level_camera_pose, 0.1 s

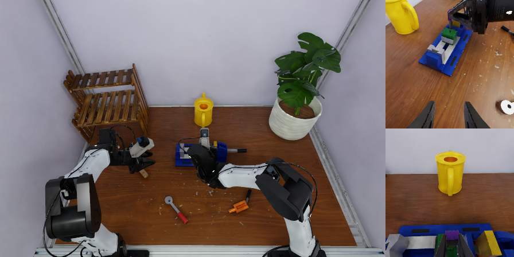R 37 765 534, 1 34 94, 100 -1 -1, 14. L -177 753 450, 77 56 32, 39 -1 -92, 37. Camera 882, -1 78 63, 100 1 0
R509691383501534594600499499014 L456688363577556532539499408037

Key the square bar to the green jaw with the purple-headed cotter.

R509692383501534594600499499000 L456688363577556532539499408036
